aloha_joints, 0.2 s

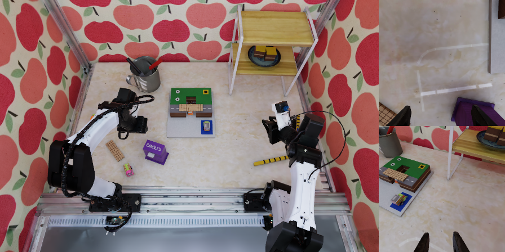R joints -20 41 36 -30 -39 -25, 260 -288 215, 80 37 -47, 41 -91 0, 28. L joints -12 84 57 -48 4 -8, 293 231 99, 24 -13 -96, -9 -99 11, 70. Camera -177 -2 968, 48 1 -87, 0 -100 -1
[-0.204, 1.463, 0.993, -0.831, 0.071, -0.146, 0.76, -0.357, 0.724, 0.621, -0.531, -0.680, -0.429, 0.30]

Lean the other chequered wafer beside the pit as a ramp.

[-0.136, 1.378, 0.915, -0.869, -0.004, -0.326, 0.75, -0.357, 0.724, 0.621, -0.531, -0.680, -0.429, 0.30]
